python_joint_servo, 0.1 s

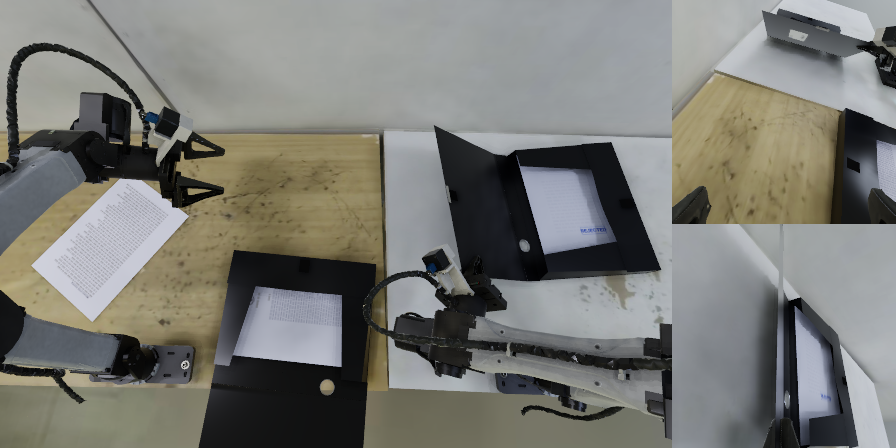R joints 77 97 47 -67 68 60, 196 -246 123, 86 -38 -34, 6 -60 80, 2. L joints -2 98 70 -43 68 55, 342 235 200, 10 -93 -35, -95 -19 24, 93. Camera 57 3 737, 33 2 -95, 2 -100 -2
right.servo_j([1.337, 1.688, 0.828, -1.174, 1.181, 1.046])
right.gripper.move(0.002)
left.servo_j([-0.026, 1.710, 1.218, -0.748, 1.192, 0.962])
left.gripper.move(0.093)

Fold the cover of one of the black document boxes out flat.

right.servo_j([1.310, 1.810, 0.758, -1.157, 1.230, 1.108])
right.gripper.move(0.017)
